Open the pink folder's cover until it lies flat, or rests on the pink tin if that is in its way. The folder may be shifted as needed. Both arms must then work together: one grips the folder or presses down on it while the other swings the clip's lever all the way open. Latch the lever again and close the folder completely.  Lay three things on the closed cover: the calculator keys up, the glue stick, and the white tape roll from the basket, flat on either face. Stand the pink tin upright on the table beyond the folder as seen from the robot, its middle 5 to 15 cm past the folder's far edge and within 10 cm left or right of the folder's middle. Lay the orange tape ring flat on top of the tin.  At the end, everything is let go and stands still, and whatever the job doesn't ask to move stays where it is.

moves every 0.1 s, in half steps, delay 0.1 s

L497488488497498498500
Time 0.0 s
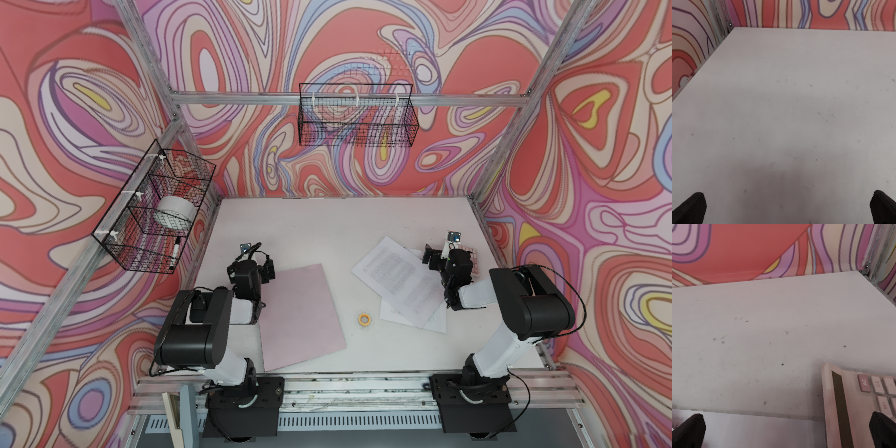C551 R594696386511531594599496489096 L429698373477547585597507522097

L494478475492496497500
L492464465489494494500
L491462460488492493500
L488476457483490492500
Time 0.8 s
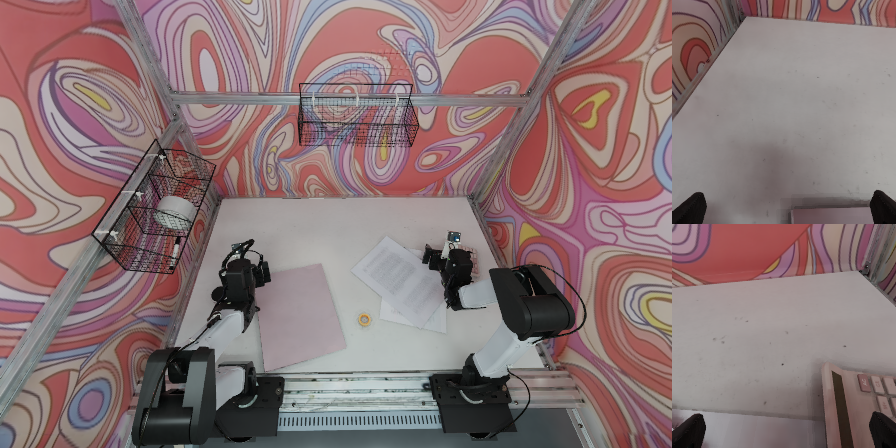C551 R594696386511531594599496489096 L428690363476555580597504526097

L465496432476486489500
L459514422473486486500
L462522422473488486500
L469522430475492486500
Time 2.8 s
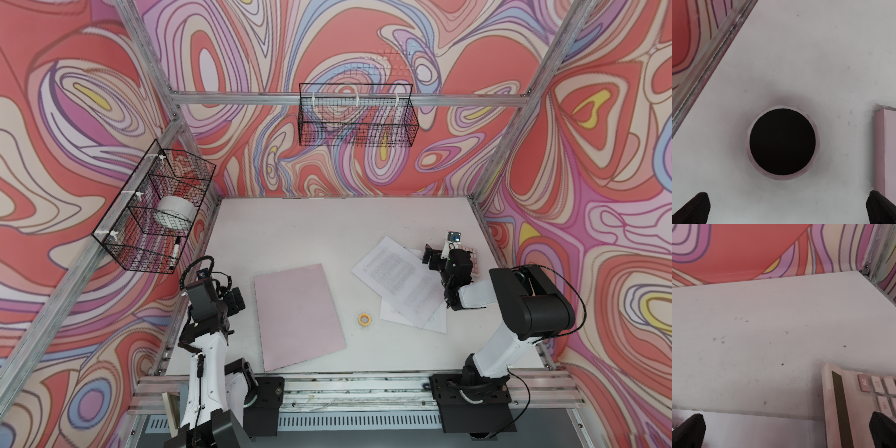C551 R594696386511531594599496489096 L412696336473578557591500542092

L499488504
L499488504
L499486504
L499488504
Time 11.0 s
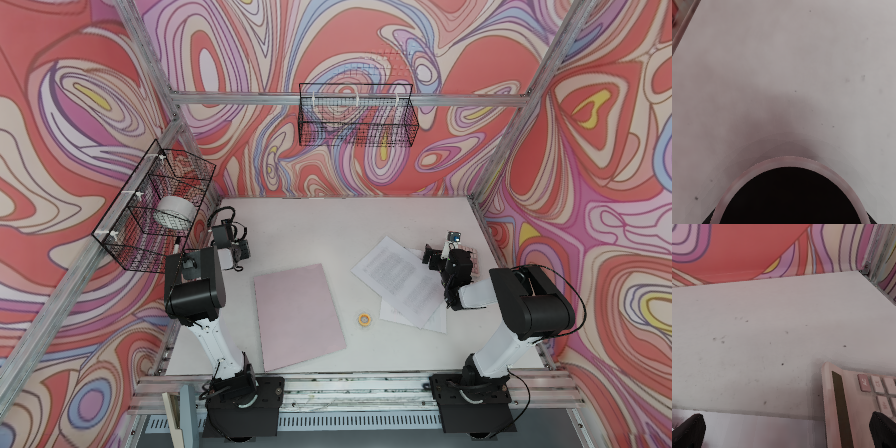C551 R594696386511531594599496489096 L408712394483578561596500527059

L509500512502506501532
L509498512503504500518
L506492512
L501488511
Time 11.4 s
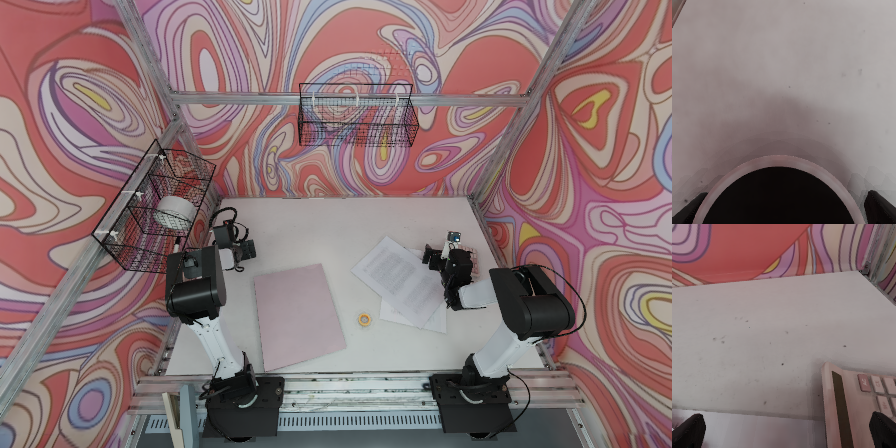C551 R594696386511531594599496489096 L409713394484578560597500525090

L499490507
L499496502
hold
hold
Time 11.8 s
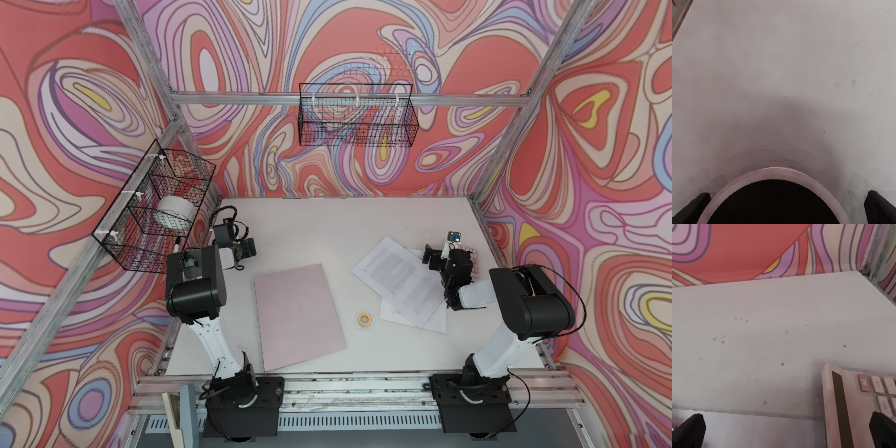C551 R594696386511531594599496489096 L409712395484577562597500525090

hold
R477490487494498501460 L503476490
R454478477489496501460 L505450481
R436466465484494500479 L508428471
R434458461483496499500 L510408465
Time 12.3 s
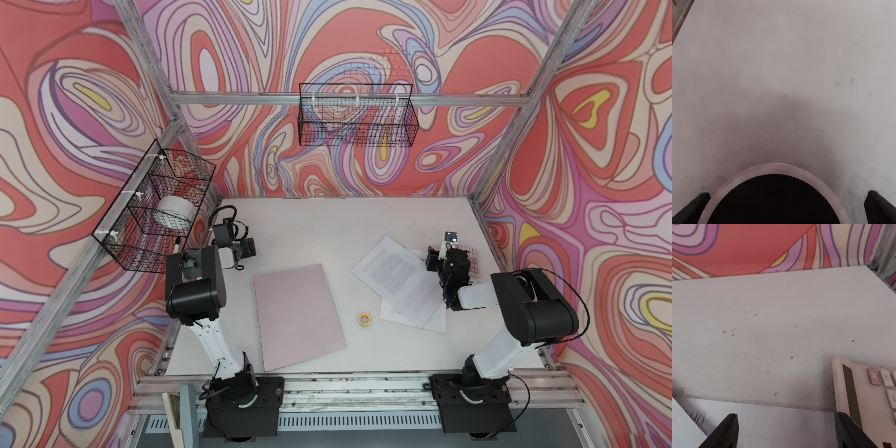C551 R589694384508534594600496493057 L409710395484577562597500525090

R442472460478500498500 L521432440494500498500
R448482462477502497500 L533470419487500497500
R465490470480504497500 L534504418482498496500
R464496464480504497500 L538530406477496494495
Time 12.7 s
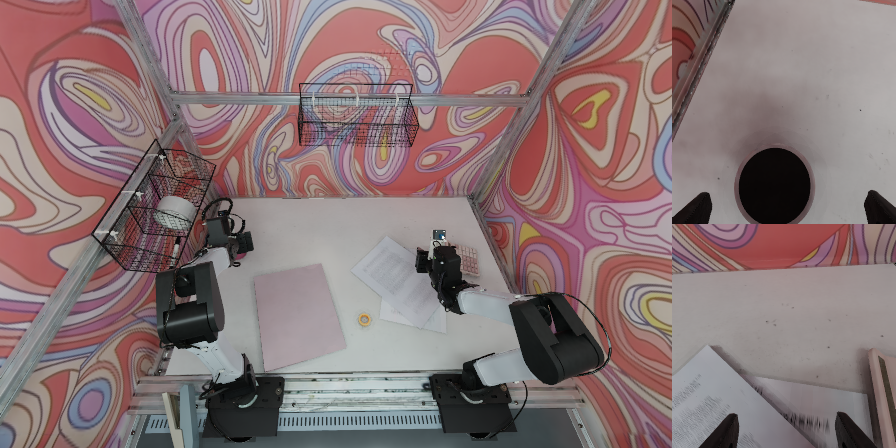C551 R577689378503541591600496499057 L412696390484575565597500524090

R458496459481504498500 L535536403477494494495
R447490454481502498500 L535534398479492494492
R444488451483502499500 L531532399482492496492
R445490450481504498500 L528534403482492496492
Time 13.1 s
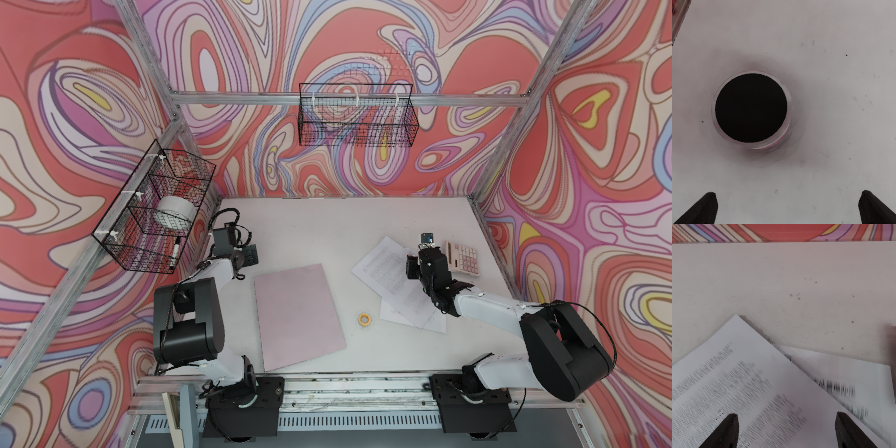C551 R567690371500551586600495504057 L419700378487580559597499522081

R445496447480504500500 L527538404482492496492
R465496460484506498500 L518534422484492498492
R468496460486506499500 L518534422484490498492
R462496455484506498500 L519536418484490498492
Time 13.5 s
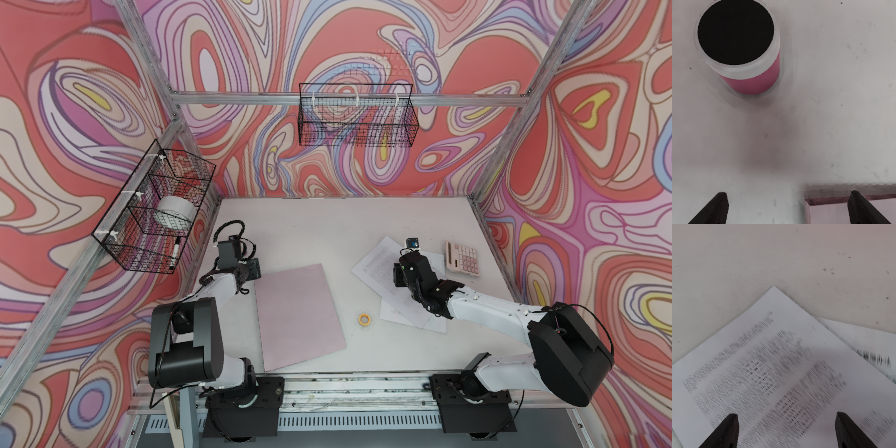C551 R556690364496559581600495508057 L424704367488583555597499523069

R445494450484502498500 L524542404482490496492
R460494461487504497500 L516536418484492498492
R465502460484506495500 L506526444486492499492
R463508456481506492500 L497520465490492500492
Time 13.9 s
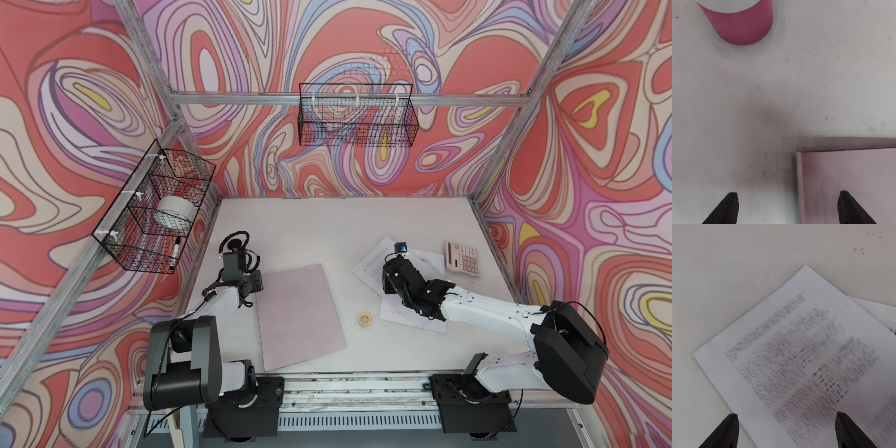C551 R547690357493564576599497512057 L428707358489585551597498524057

R447504448481502492500 L496518469490492500492
R462502458485504493500 L497518472492494501492
R468504457485504493500 L495518471492494501492
R466506456483504492500 L497518472492494501492
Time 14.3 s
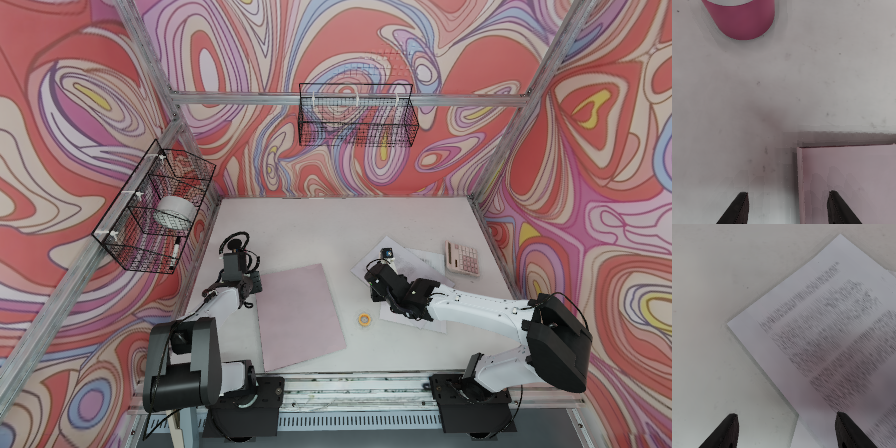C551 R536691350491571570599498515057 L428707357489585551597498525045

R451504449483502492500 L496514476492496501492
R461502459485502493500 L497506485494496501492
R463504456485502493500 L499504492497498500492
R460506454482500494500 L499502494497498500492
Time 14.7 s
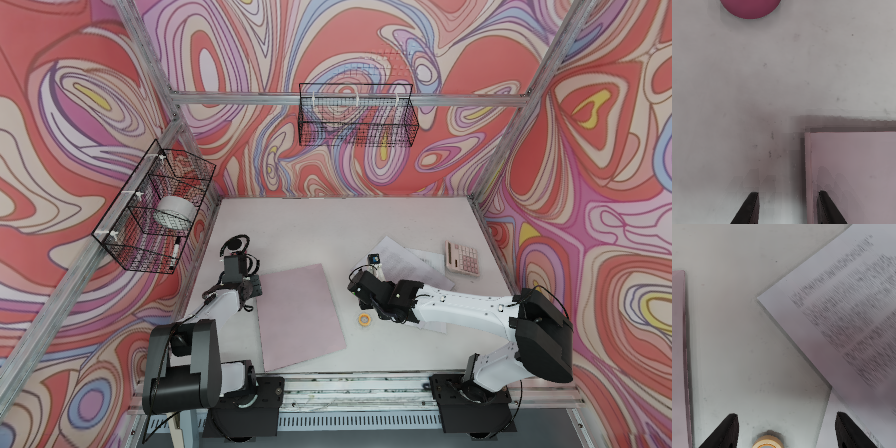C551 R527691343490576564599499517057 L427709354487587548596499527033

R446508442478498493500 L500502497500500500492
R457508451481498492500 L500500500500500500492
R461508449481498492500 L502500501500502500492
R461510446479498491500 L500498503500502500492
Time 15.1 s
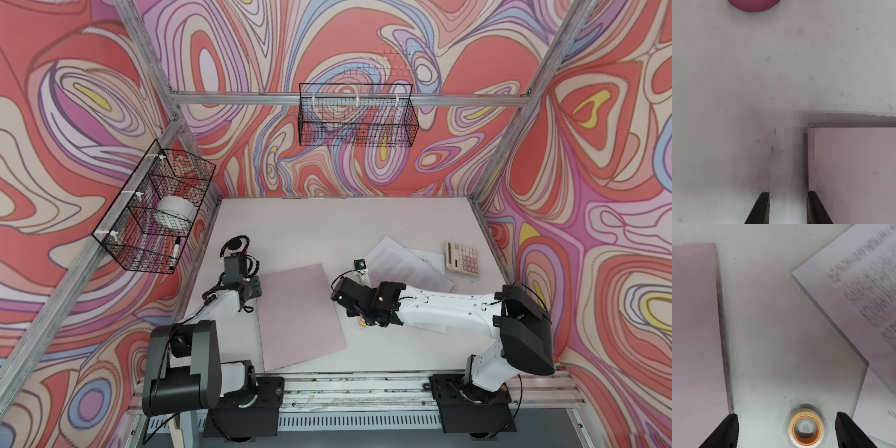C551 R518692337488581558598500519057 L427709354487587547596500527021

R448512436478496493500 L500498503500502500492
R462512448481496492500 L500498503500500500493
R468514447479498491500 L500498503500500500494
R465516444479498491500
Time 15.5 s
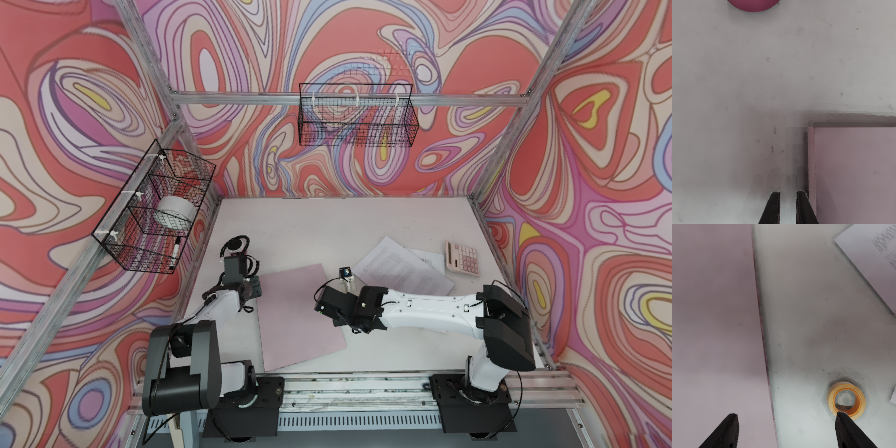C551 R508693329487585550597502523057 L427709353487587547596500527009

R451518436476494491500 L500498503
R468518444482494491500 L500498503
R473520443480496490500 L500498503
R470522441480496490500 L499498504
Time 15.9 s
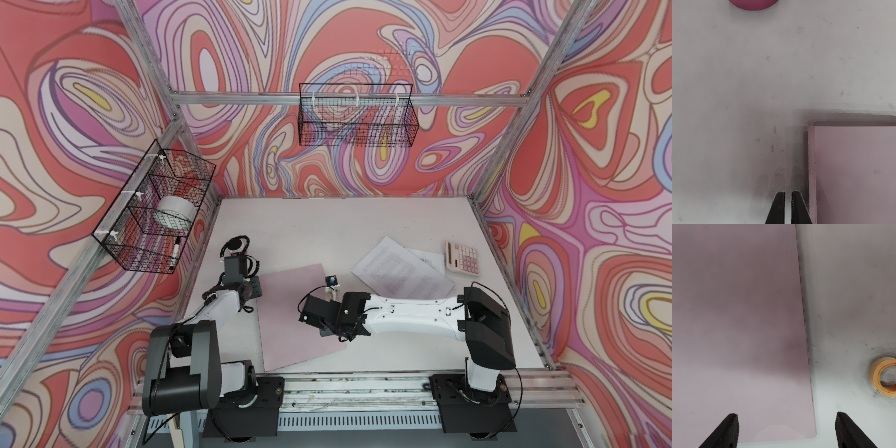C551 R499695321485589542597504526057 L427710353487588547596500527005

R456524433476494491500 L499498504
R472522442482496491500 L499498504
R476524440480496490500 L499498504
R474526439480496490500 L499498504
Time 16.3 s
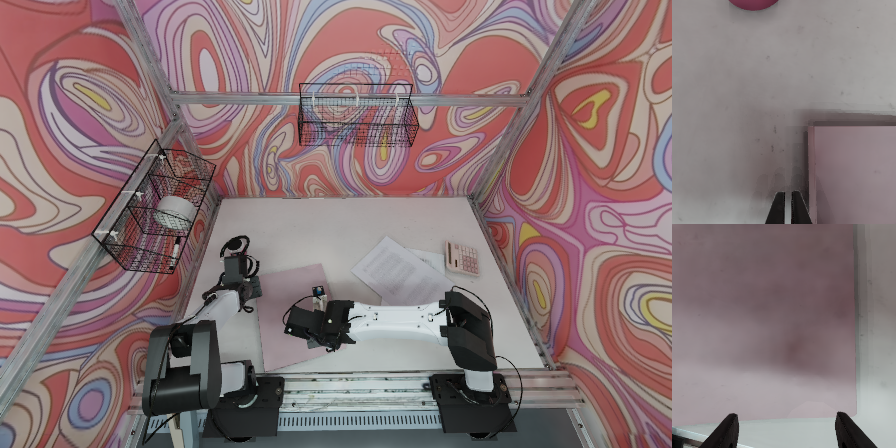C551 R491699313484593534596507528057 L427710353487588547596500527005

R463530433479494491500 L500498503
R476528440482494491500
R484526446483496489500
R489520456486496489500
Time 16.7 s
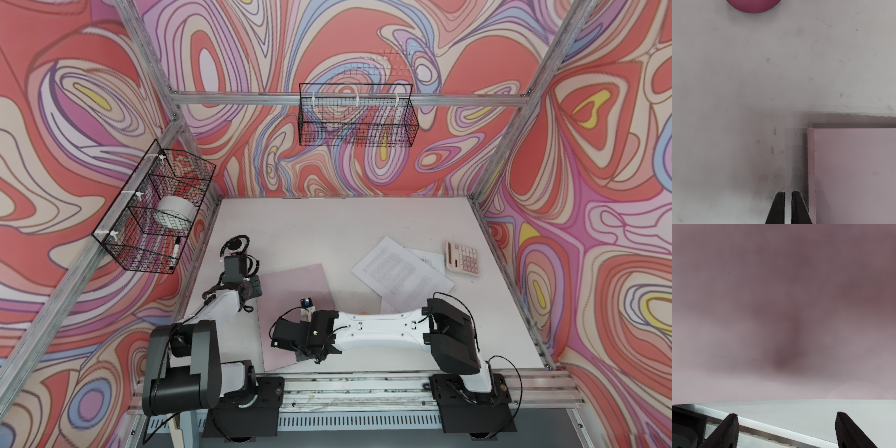C551 R484703305483595525595509531057 L427709354487587547596500527005

R488516460487498490500
R494518462489496489500
R499516466489498489500
R502514471491498488500
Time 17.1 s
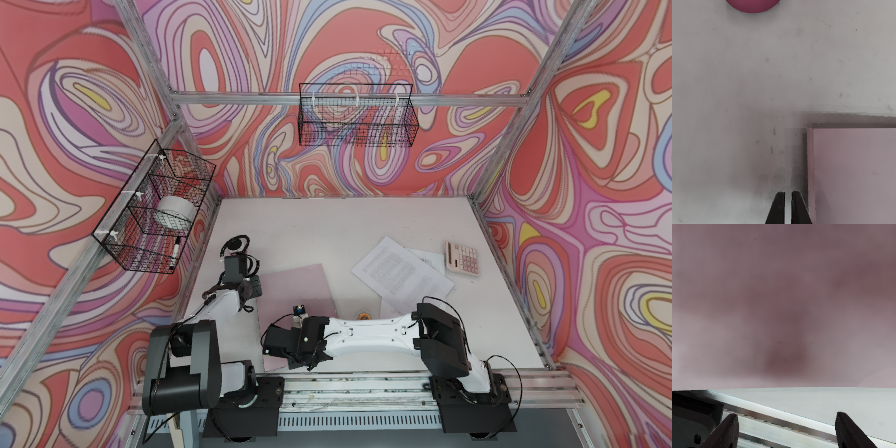C551 R479705300482596520594511532057 L427709354487587547596500527005

R504514475493498489500
R506512477493498489500
R506512477493498489500
R504512478493498489500
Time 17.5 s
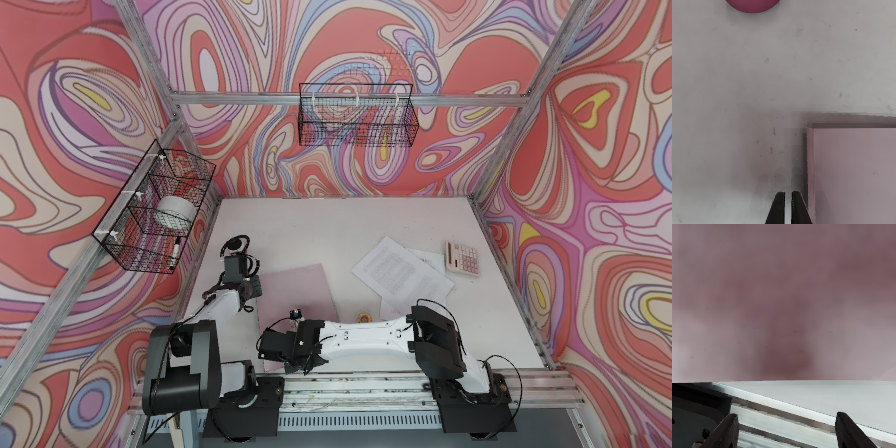C551 R477706297482597517594512532057 L427709354487587547596500527005

R506512482496498489500
R511510486496498489500
R516508490496498489500
R517506491497498490500
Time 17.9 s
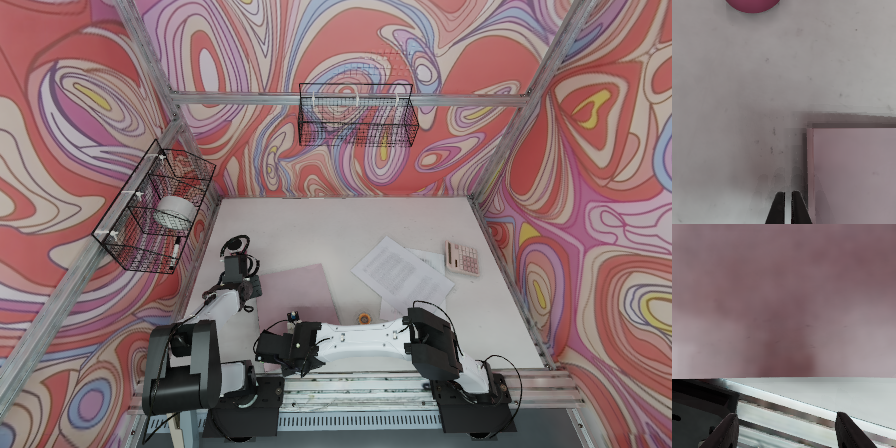C551 R476707296482597515594512533057 L427709354487587547596500527005

R516506492499498489500
R516506492499500489500
R513506493499500492500
R511506496499500494500
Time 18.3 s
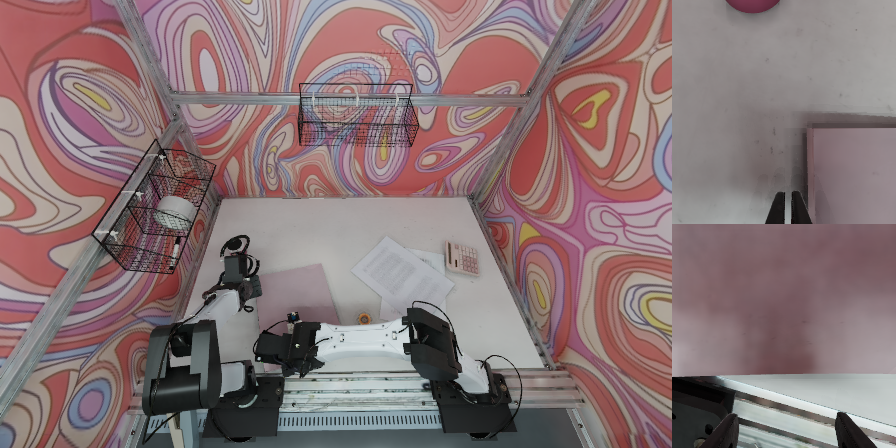C551 R477707295484598514594510533057 L427709354487587547596500527005

R508504496
R506504499
hold
hold
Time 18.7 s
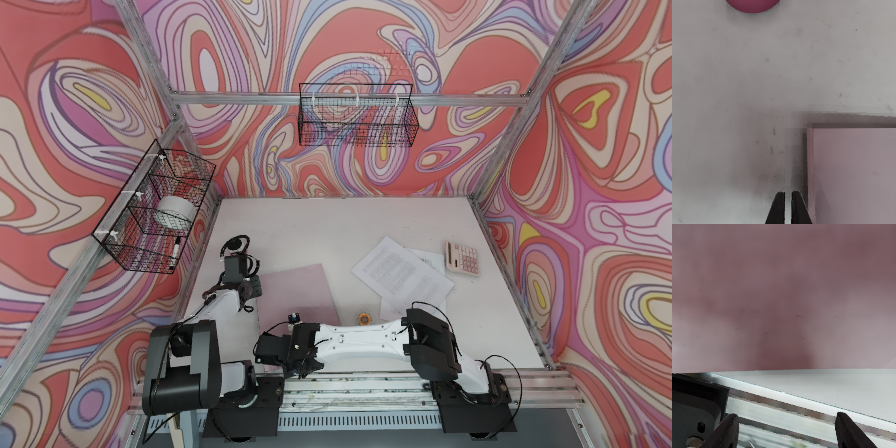C551 R477707295486598514594509533057 L427709354487587547596500527005

hold
R503520505 L502512501
R504536508 L502524501
R503548510 L503532502
R498550509 L502536501
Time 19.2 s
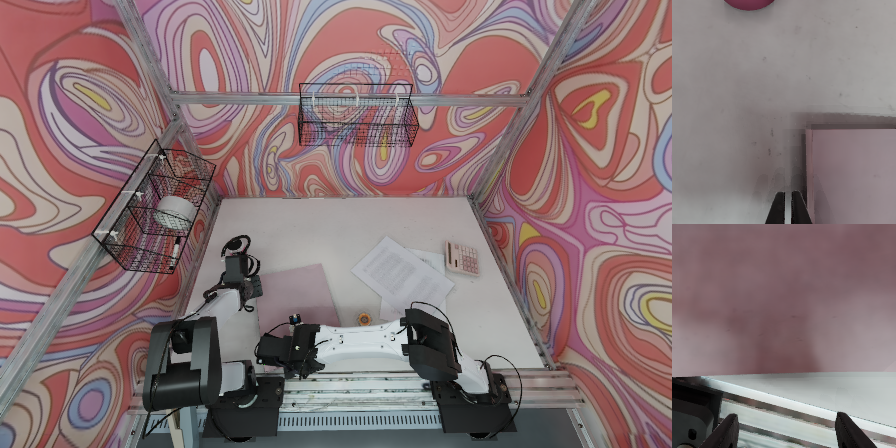C551 R478710295487598514594508533057 L428711354487588546596500527005

R494540508 L502534497
R494530508 L502532494
R493516509 L504522495
R494510511 L507516495
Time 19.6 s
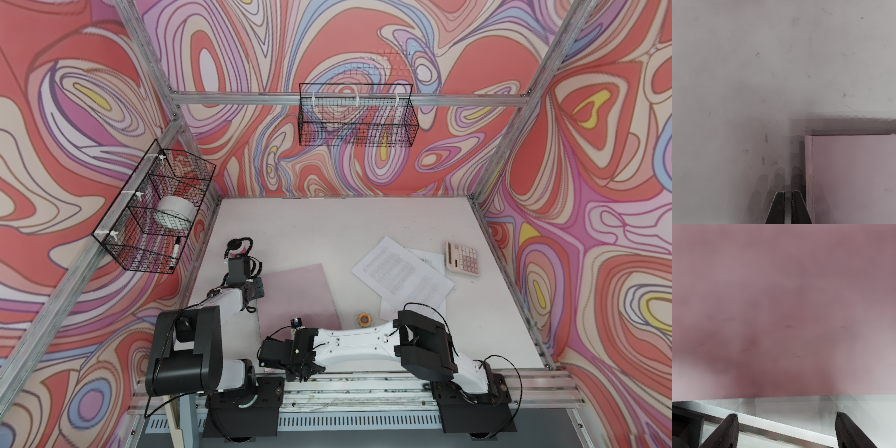C551 R478715295487598514594508533057 L428714355487588546596500526005

R495508516 L508512499
R494508523503502500500 L508512503500500500500
R492506537506506502500 L506512518500504500500
R487502546509508502500 L506508535501506498500
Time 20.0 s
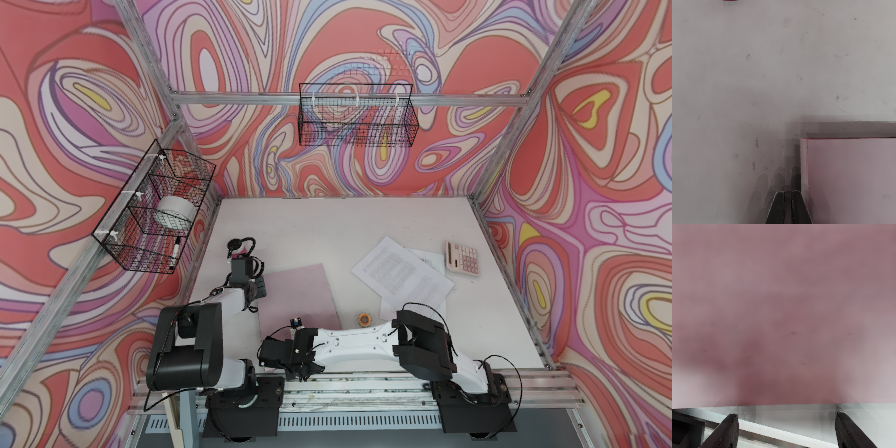C551 R478716295487598514594508532057 L429716356487588546597500526005

R482500559513512505500 L510500559503510500500
R478500570519516505500 L514496572504514498500
R477500581522520504500 L520496579503518500500
R475500590525522504500 L521496583504520498500
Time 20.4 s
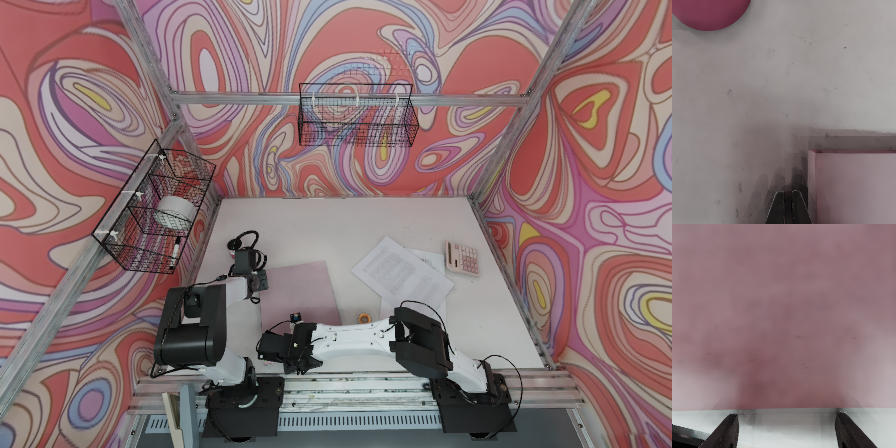C551 R476716300486598517595508529057 L430716365488588546597501523005

R477500594526524505500 L525496585504522498500
R480500596528524504500 L524500583501524498500
R480500596529524502500 L525502581501524498500
R482500598529524502500 L526504577498524499500
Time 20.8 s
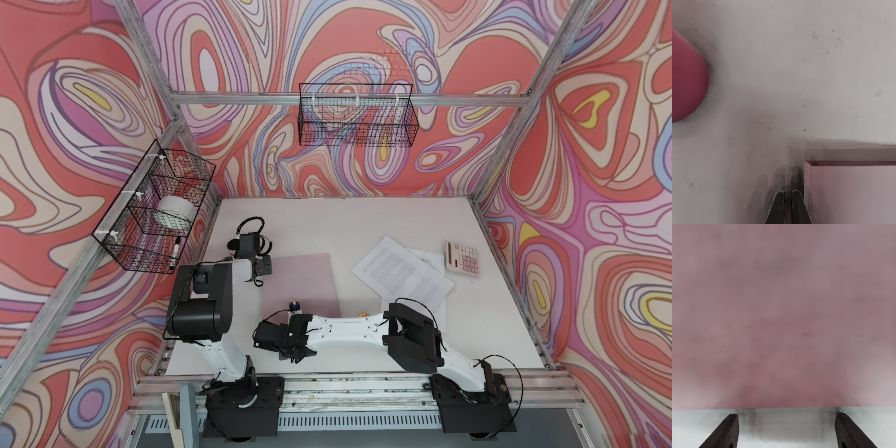C551 R472716310486595526598509520057 L432715380492587549599501515005

R485500597528524499500 L527506572497524498500
R489500598527524498500 L530508569494524498500
R495502578522520497500 L524508541494518498500
R502502572521518496500 L524510534494518498500
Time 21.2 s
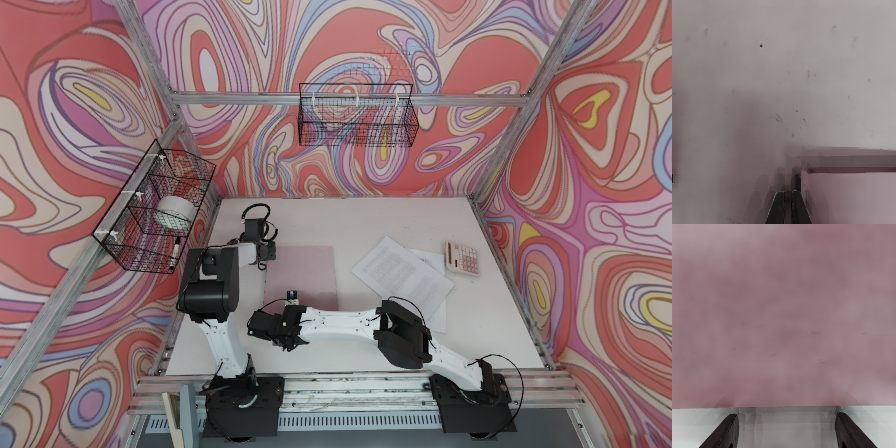C551 R468715320487592537599509512057 L435715394496586551600501506005

R504502566519518495500 L522512527494516498500
R501502567518516496500 L520512533494516498500
R504502566518516496500 L519512530494514498500
R509502560517514495500 L517510524494514498500
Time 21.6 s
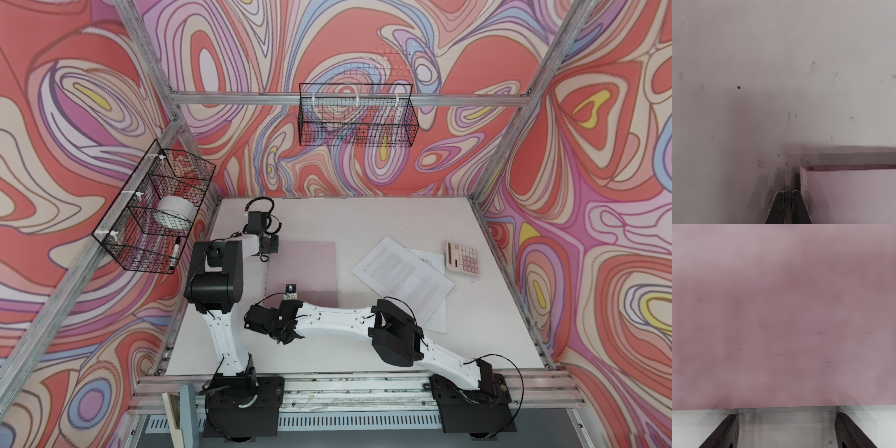C551 R466715326489590542599509506057 L438715401499586550600501500005

R508502555517514495500 L516510518495512496500
R507502549514512495500 L516512512495512496500
R508502545514510495500 L515512507495510496500
R509502543512510497500 L514510508496510499500
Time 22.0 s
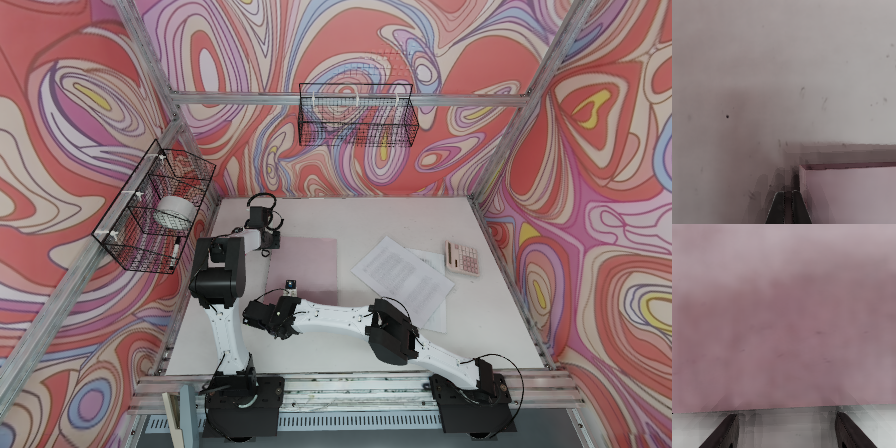C551 R465715330491588546600508503057 L439715406501587550600501497005

R508502545512510497500 L514510508497510498500
R507502546512510497500 L514510511497510498500
R507502543512510497500 L511510509497508498500
R510502539511508496500 L510510503497506498500
